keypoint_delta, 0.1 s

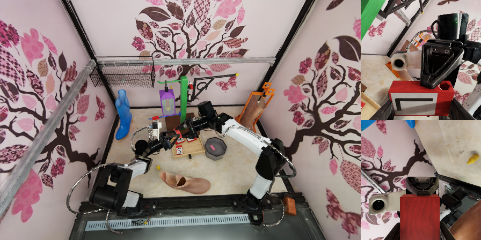R -4 628 433, -90 42 -12, 43 77 -47, 41. L -22 640 429, 87 -19 46, 26 -62 -74, 65. Camera 911, 0 77 64, 100 0 0

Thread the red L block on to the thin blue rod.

R499500499519535482484471521 L501497502488522531509470472
